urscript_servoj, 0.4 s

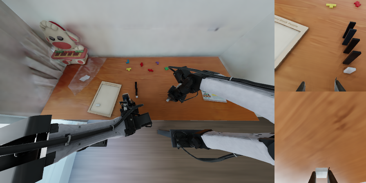R joints 17 91 55 -53 -9 56, 248 -204 57, -2 17 -99, -62 -77 -12, 14. L joints -73 100 47 -29 -58 -82, 222 78 69, 84 17 -51, 23 -97 5, 37. Camera 68 15 564, 42 1 -91, 1 -100 -1
servoj([0.2980, 1.5914, 0.9674, -0.9197, -0.1524, 0.9751]) # right
rq_move(217) # right
servoj([-1.2712, 1.7439, 0.8261, -0.5017, -1.0155, -1.4373]) # left
rq_move(153) # left

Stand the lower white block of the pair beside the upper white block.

servoj([0.5992, 1.4768, 0.8692, -0.7465, 0.1014, 1.1587]) # right
rq_move(255) # right
servoj([-1.1213, 1.4998, 0.7771, -0.6581, -0.7423, -1.6572]) # left
rq_move(156) # left
